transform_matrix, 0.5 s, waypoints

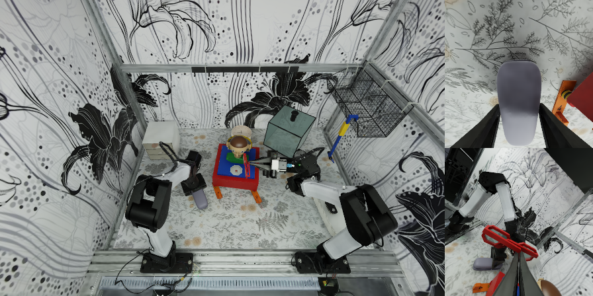R 268 -20 320, -5 98 18, 81 -7 59, 4. L 304 215 39, 10 -9 -99, 39 -91 12, 55. Camera -137 80 901, 63 1 -77, 0 -100 -1
right matrix: -0.587 0.808 -0.050 0.268 -0.174 -0.065 0.983 -0.020 0.791 0.585 0.178 0.320; gripper: 0.004
left matrix: 0.914 0.393 0.100 0.304 0.402 -0.911 -0.093 0.215 0.055 0.125 -0.991 0.039; gripper: 0.055

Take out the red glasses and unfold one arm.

right matrix: -0.586 0.809 -0.050 0.268 -0.173 -0.065 0.983 -0.020 0.791 0.585 0.178 0.320; gripper: 0.000
left matrix: 0.905 0.425 -0.026 0.290 0.426 -0.903 0.059 0.223 0.001 -0.064 -0.998 0.023; gripper: 0.040
